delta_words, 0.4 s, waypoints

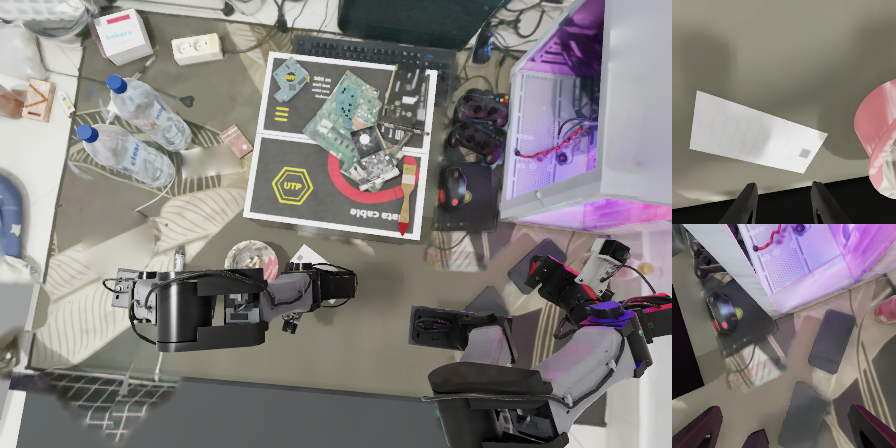R 442 745 -17, 16 87 47, 87 9 -48, 92. L -65 932 -40, -6 100 2, -95 -7 30, 40. Camera 1028, 1 99 10, 100 -1 0

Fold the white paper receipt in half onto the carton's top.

R right 48 down 103 near 14 tipnear 1 cw 9 L right 91 down 26 near 33 tipnear 2 cw 13 tipright 3 open 1
